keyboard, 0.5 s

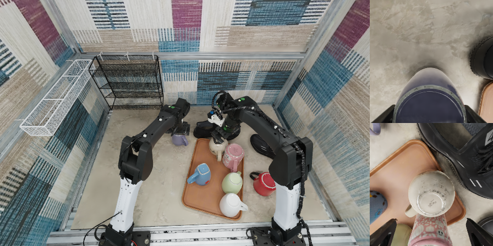R 176 658 451, -10 99 11, 75 0 66, 92. L -46 719 524, 3 95 30, 99 1 -13, 82. Camera 799, -1 77 63, 100 1 0

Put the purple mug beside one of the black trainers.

L> s1 x36
